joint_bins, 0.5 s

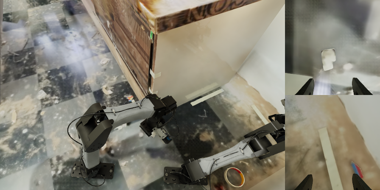R joints -69 145 137 -66 -37 -70, 288 -694 94, 64 0 -77, 9 -99 7, 62. L joints -55 106 81 -66 0 82, 193 -53 79, -1 2 -100, -69 73 2, 59. Camera -116 -29 857, 55 4 -83, 6 -100 0

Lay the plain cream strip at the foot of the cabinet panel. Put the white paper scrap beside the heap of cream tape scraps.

128 135 137 126 128 123 172 128 130 123 134 127 131 165
